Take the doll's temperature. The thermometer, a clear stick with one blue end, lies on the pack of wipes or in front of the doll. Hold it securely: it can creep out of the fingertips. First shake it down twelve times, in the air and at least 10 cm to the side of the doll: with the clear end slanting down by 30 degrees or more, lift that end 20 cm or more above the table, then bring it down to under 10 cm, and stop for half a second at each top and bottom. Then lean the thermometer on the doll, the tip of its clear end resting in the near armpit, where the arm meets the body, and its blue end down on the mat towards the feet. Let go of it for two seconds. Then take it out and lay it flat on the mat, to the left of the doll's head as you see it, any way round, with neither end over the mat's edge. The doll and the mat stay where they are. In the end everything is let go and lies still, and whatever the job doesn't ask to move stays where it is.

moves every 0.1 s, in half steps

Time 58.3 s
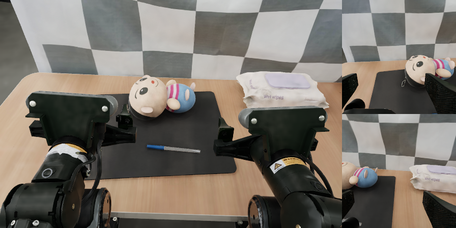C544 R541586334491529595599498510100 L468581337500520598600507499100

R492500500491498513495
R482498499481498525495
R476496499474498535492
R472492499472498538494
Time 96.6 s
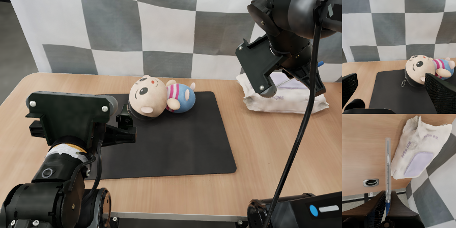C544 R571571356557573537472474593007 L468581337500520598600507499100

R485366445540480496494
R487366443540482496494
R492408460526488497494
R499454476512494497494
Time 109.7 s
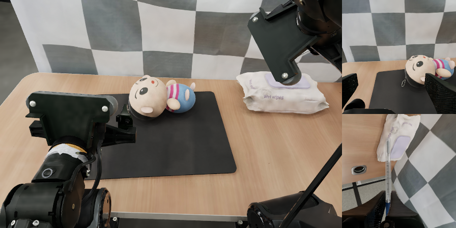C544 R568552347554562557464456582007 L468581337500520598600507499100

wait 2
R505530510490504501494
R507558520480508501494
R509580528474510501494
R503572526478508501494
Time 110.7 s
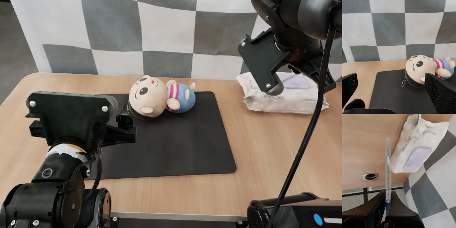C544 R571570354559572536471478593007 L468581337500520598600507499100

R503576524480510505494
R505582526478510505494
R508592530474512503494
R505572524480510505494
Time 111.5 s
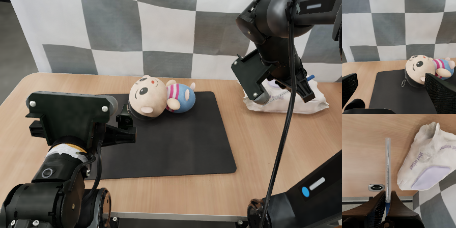C544 R573585359561577520477493597007 L468581337500520598600507499100

R498510502
R498510502
R498510500
R498508500
R493460482514496501494
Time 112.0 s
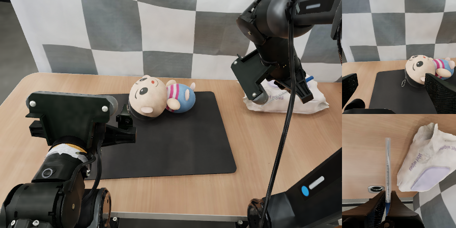C544 R572585359560578520478492597007 L468581337500520598600507499100

R488412467530488500494
R485376453540482498494
R485366449542480498494
R487368445540480496494
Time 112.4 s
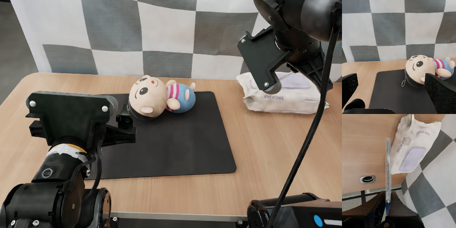C544 R570565354556570544470468590007 L468581337500520598600507499100

R487368443540482496494
R490410460526488497494
R497454476512494497494
R501486490
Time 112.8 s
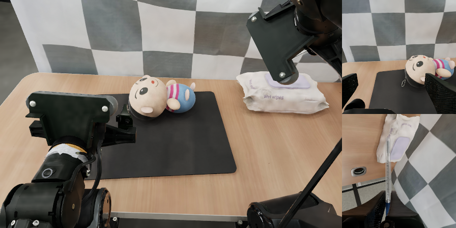C544 R568552348553563556465456583007 L468581337500520598600507499100

R504492492
R504494494
R504494494
R504494494
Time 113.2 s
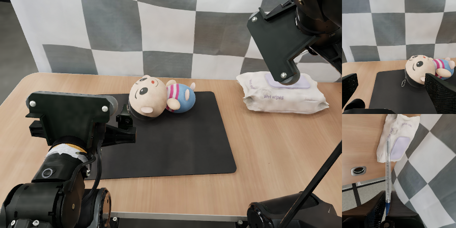C544 R568552348553563557464456582007 L468581337500520598600507499100

R504496496
R502498498
hold
hold
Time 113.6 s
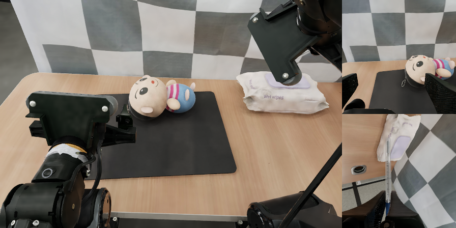C544 R568552348554562557463457582007 L468581337500520598600507499100

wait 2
R503528510490504501494
R507556520482508501494
R509578528474510501494
R505572526478508501494
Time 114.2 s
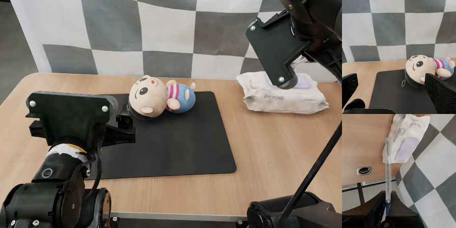C544 R570558349556567549466465587007 L468581337500520598600507499100

R503574528480508503494
R504582532478510503494
R506588534474512503494
R503570526480508503494
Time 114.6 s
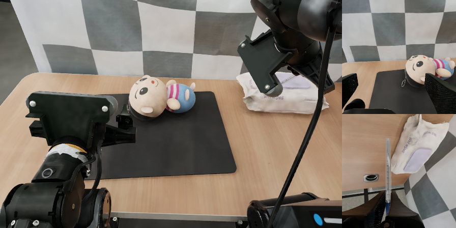C544 R571570354559573536471478593007 L468581337500520598600507499100

R505570526480508503494
R505578528478510503494
R508590532474512503494
R505568526482510503494
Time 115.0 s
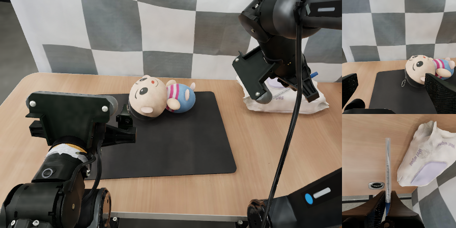C544 R572583357560577522476491597007 L468581337500520598600507499100

R503538518492506502494
R501516510
R500508506
R500506506
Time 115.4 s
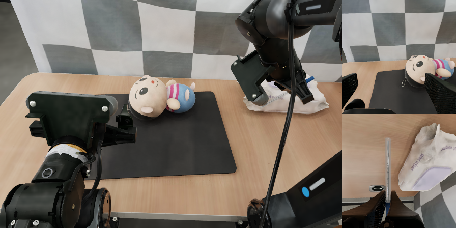C544 R572585358560577519478493597007 L468581337500520598600507499100

R500506506
R500506504
R500504502
hold
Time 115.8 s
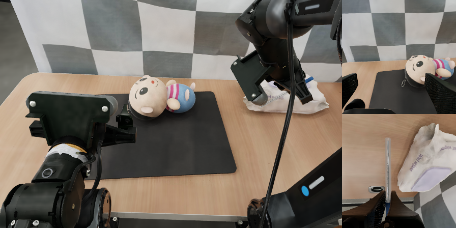C544 R572586359560578519478493597007 L468581337500520598600507499100

R495456484514494501494
R488410469530488500494
R484376455540482500494
R481368449542480498494
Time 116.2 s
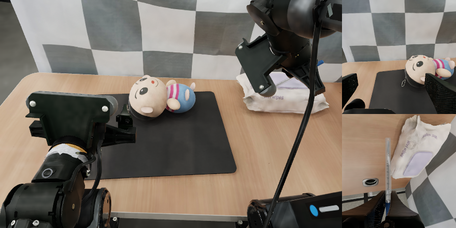C544 R571571356557573538472474592007 L468581337500520598600507499100

R485370441538480498494
R487372441538480498494
R492414458524486497494
R495460474510494499494
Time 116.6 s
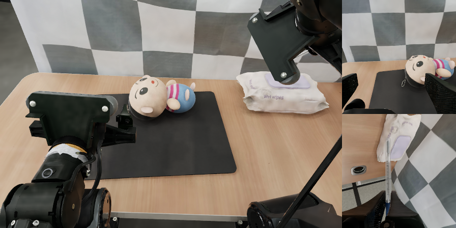C544 R569552349554563556464457583007 L468581337500520598600507499100

R497490488
R500498492
R500498492
R500498492
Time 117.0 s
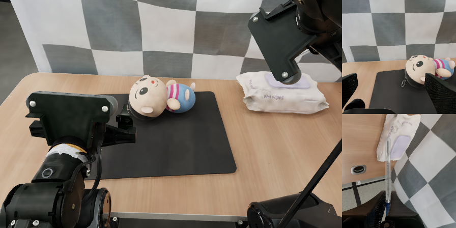C544 R569552348554562556464457583007 L468581337500520598600507499100

R498498494
R498498496
hold
hold
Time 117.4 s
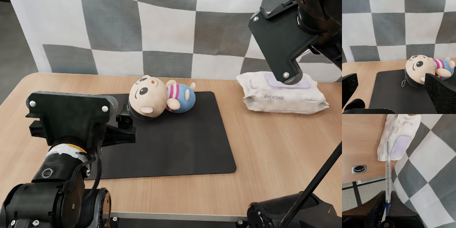C544 R569551348554563556463457583007 L468581337500520598600507499100

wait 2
R503528510492504500494
R507558520482508499494
R507580528476510501494
R507572526480508501494
R505572528480508501494
